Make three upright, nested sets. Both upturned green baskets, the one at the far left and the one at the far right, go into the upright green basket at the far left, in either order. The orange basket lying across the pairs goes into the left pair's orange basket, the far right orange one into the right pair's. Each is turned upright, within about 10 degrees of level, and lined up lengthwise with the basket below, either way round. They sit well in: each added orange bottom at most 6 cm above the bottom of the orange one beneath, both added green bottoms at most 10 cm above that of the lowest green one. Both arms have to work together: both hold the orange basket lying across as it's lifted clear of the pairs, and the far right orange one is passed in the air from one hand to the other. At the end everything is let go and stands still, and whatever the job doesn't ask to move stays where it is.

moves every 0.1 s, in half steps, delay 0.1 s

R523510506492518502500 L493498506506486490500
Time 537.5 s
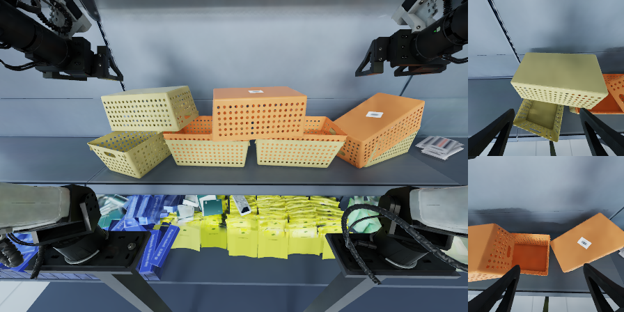C534 R589513361500554584600500500094 L415515364504555584600500495094

R544520510482536503500 L485494513510472478500
R575530531469566507500 L482504516520448455500
R593536548459590510500 L482508518531432435500
R605538562455608504500 L486516516541422418500
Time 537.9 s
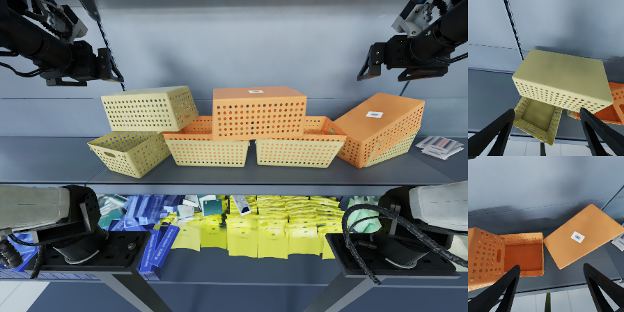C534 R596518367516565574598501479094 L414519365498553585598484512094

R613540559456622498500 L483512519548416405500
R611534554462624490500 L479510521554414399500
R607522548468622482500 L477508521560414396500
R601516540476612476500 L476506517565414392500
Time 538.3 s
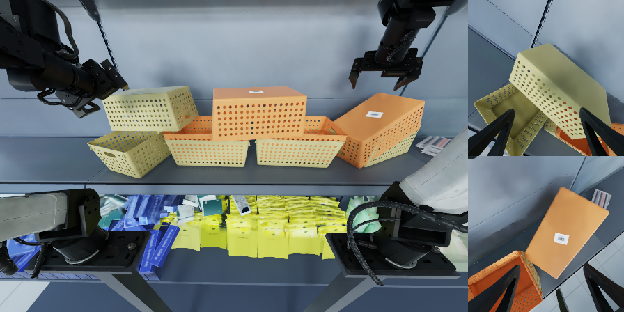C534 R609526382543579543578492437094 L414528366487545588576447538094

R592512532481602470500 L475504513569416391500
R582512524489586468500 L474504510575418389500
R573510523494576464500 L473506508578420388500
R557510511498558470500 L478512504573430398500
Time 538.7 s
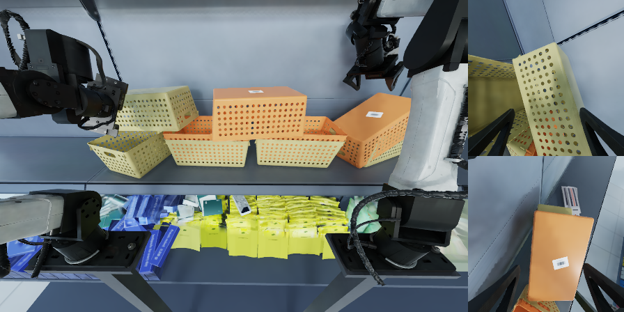C534 R623530398566574513536484408094 L414538367471533590516409538094

R544510502499544473500 L484516502567438406500
R528506482493528481500 L487512499551454429500
R518498476492518486500 L492514500536468450500
R513498473490512488500 L491498498525478470500
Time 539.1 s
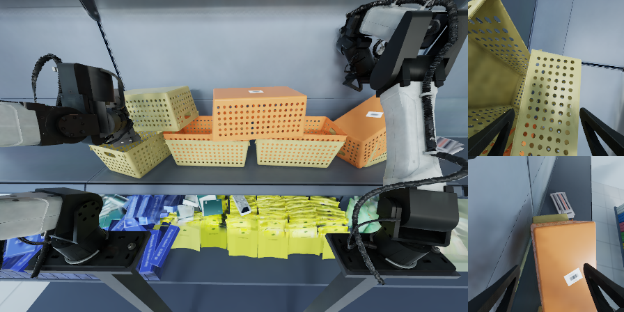C534 R628532402572569505520486403094 L413544368460526588475405517094

R510500476489508491500 L493492498516486483500
R509502479487506491500 L496490499512490490500
R509502479487506491500 L496492499509494495500
R509502479488506493500 L498492499508496498500
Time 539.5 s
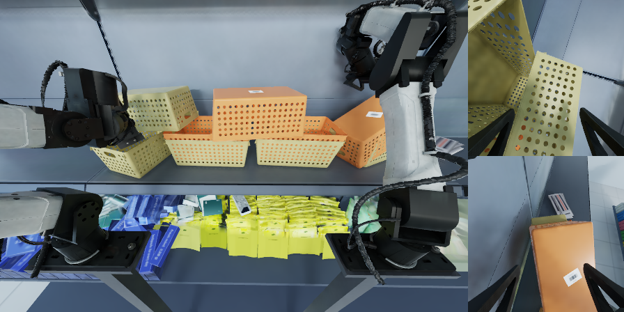C534 R628531401573568504519486403094 L413543368458525587468406511094

R508502483490504494500 L498494499506496498500
R505504488491502496500
R502502493493500498500
R500504494
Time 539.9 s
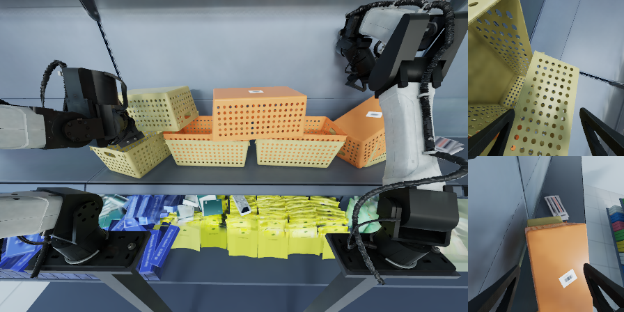C534 R629531400575566500517482403094 L413542368457523587467406508094

R498504494
R498502494
R498502494
R498502494
R498502494
R498502494
R498502494
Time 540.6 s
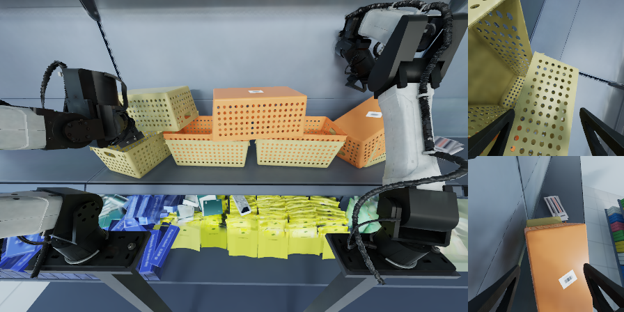C534 R629532400575566499516481403094 L412542368456522587467406507094

R497498497
R499496496
R499494496
R499494498
R504502507506500500500 L501500510504502501500
R509510518510500499500 L500498523508504500500
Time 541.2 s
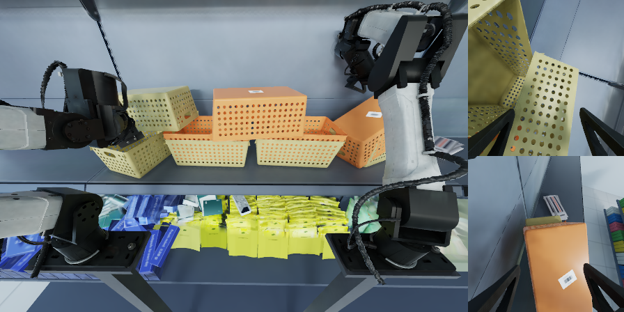C534 R629532399575566499516480403094 L412542368456522587467406507094

R519528522510500499500 L494506529508504500500
R529530529518502499500 L489514534504504501500
R534524526522502498500 L483510534506504500500
R537508521527502499500 L485502535511504501500
